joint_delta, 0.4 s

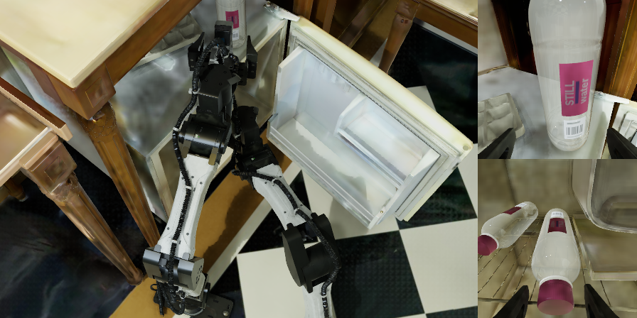R joints 43 115 93 15 -31 -4, 377 305 292, 27 96 -11, 96 -27 0, 56. L joints 3 84 104 -21 -11 1, 437 226 517, 97 25 -2, 25 -97 -3, 90. Camera -199 -26 1325, 43 15 -89, 33 -94 0

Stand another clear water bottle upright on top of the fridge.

R501500500495501501444 L487493511559510495501
